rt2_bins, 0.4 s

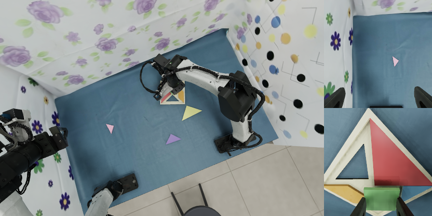R 357 -117 35, -3 -2 -100, 93 37 -3, 40. L 272 356 311, 44 -1 -90, 0 -100 2, 94. Camera 141 25 807, 18 -7 -98, -36 -93 0

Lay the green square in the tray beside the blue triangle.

0 131 126 124 128 128 135 159 128 128 128 128 128 128 0
